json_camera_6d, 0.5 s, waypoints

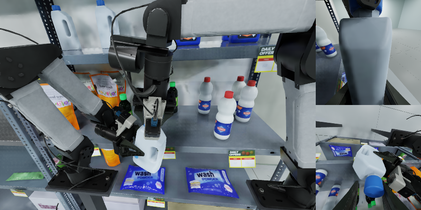R -15 47 385, -9 80 59, -100 -8 -6, 48. L -42 139 446, 90 29 -32, -42 48 -77, 50. Camera 420, -5 -89 -45
{"right": {"position": [-0.015, 0.047, 0.385], "rotation": [-0.002, 0.596, -0.803, -0.995, -0.077, -0.055], "gripper": 0.048}, "left": {"position": [-0.042, 0.139, 0.446], "rotation": [0.069, -0.826, -0.560, -0.425, 0.483, -0.765], "gripper": 0.050}}

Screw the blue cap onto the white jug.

{"right": {"position": [-0.019, 0.043, 0.380], "rotation": [0.147, 0.612, -0.777, -0.983, 0.002, -0.184], "gripper": 0.048}, "left": {"position": [-0.042, 0.139, 0.446], "rotation": [0.068, -0.826, -0.559, -0.425, 0.483, -0.765], "gripper": 0.010}}
